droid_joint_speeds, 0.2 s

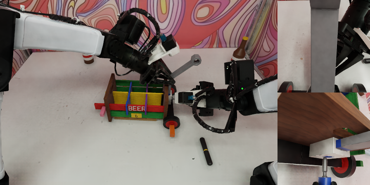R joints 5 80 23 17 -39 -82, 304 -170 66, 53 68 -50, 72 -5 69, 13. L joints -41 116 87 -16 44 35, 315 -120 143, -7 -86 -51, -100 8 0, 20. Camera -127 -34 495, 74 2 -68, 0 -100 -3

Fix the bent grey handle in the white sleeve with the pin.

[0.07, 0.03, -0.01, 0.07, 0.06, 0.06, 1.00, 0.00, 0.00, 0.00, 0.00, 0.00, 0.00, 1.00]
